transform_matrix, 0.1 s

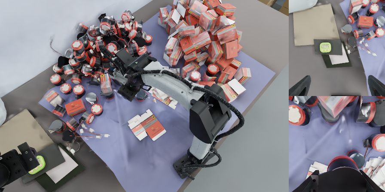R 380 -127 132, 24 13 -96, 43 -90 -2, 64. L 278 279 299, 46 1 -89, 0 -100 -2, 94. Camera 54 0 800, 37 -23 -90, -53 -85 0
right matrix: 0.869 0.432 0.241 0.380 0.410 -0.902 0.135 -0.127 0.275 -0.018 -0.961 0.132; gripper: 0.064
left matrix: 0.889 0.000 0.459 0.278 -0.007 -1.000 0.013 0.279 0.459 -0.015 -0.888 0.299; gripper: 0.094

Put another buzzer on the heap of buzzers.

right matrix: 0.852 0.455 0.259 0.397 0.436 -0.890 0.131 -0.088 0.291 0.001 -0.957 0.118; gripper: 0.058
left matrix: 0.888 -0.001 0.459 0.278 -0.008 -1.000 0.013 0.279 0.459 -0.015 -0.888 0.299
